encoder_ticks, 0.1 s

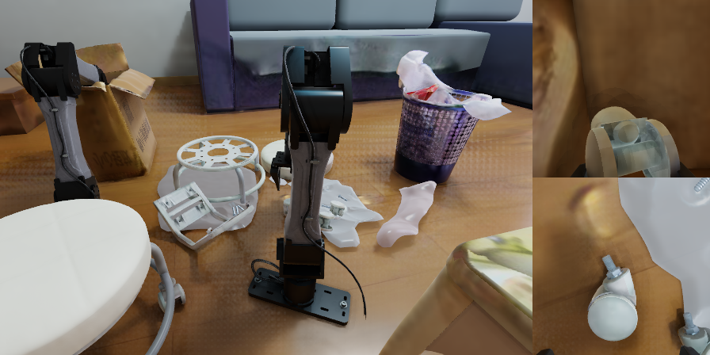R joints 17 88 65 -63 0 6, 261 -197 90, 5 2 -100, 19 -98 -1, 77. L joints 34 109 87 -68 -2 -2, 293 486 83, -2 4 -100, 58 -81 -5, 47. Camera -361 -340 488, 81 29 -50, 34 -94 0
2240,3050,2790,1326,2053,2121,77,2430,3285,3043,1279,2024,2025,47

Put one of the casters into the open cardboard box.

2240,3050,2790,1326,2053,2121,76,2426,3294,3046,1265,2059,2027,60
